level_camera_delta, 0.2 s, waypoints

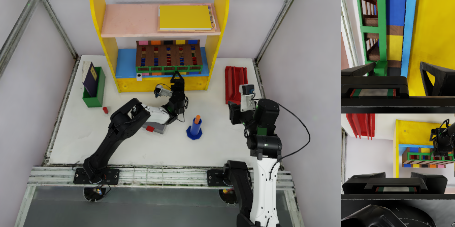R 264 665 423, -16 44 89, -99 0 -17, 47. L 43 813 664, -3 -4 100, 5 100 5, 80. Camera 969, 1 87 49, 100 -1 0

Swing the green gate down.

R503495504502502500501 L494487477495499505501
